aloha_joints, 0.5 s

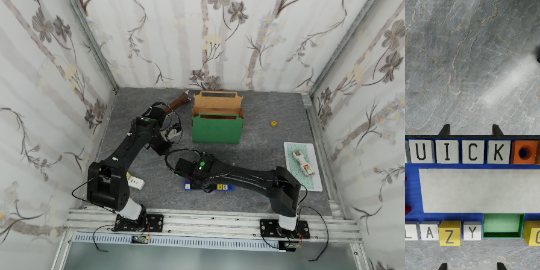R joints 70 110 90 -66 9 68, 149 39 93, 15 0 -99, 3 -100 1, 38. L joints -14 90 72 -62 7 31, 293 221 115, 11 -13 -99, -72 -70 2, 34. Camera -122 33 974, 50 2 -86, 4 -100 0
[-0.238, 1.564, 1.249, -1.090, 0.122, 0.549, 0.36, 1.224, 1.915, 1.570, -1.160, 0.153, 1.194, 0.40]

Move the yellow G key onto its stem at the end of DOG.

[-0.238, 1.564, 1.249, -1.090, 0.122, 0.549, 0.36, 1.168, 1.714, 1.379, -1.159, 0.157, 1.139, 0.40]
